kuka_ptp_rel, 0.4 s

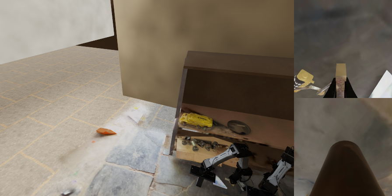R joints -29 114 37 -15 0 21, 211 -333 77, -1 1 -100, -76 -64 0, 17. L joints -65 135 59 -16 0 62, 134 -62 22, -1 4 -100, -80 59 4, 13. Camera -866 368 1417, 78 35 -53, 41 -91 0

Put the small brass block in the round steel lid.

R: PTP_REL {A1 0.00, A2 -0.76, A3 0.10, A4 -0.66, A5 -0.02, A6 0.01}
R: GRIP(15.9)
L: PTP_REL {A1 1.32, A2 -16.49, A3 2.31, A4 -16.28, A5 -1.43, A6 0.51}
L: GRIP(0.0)
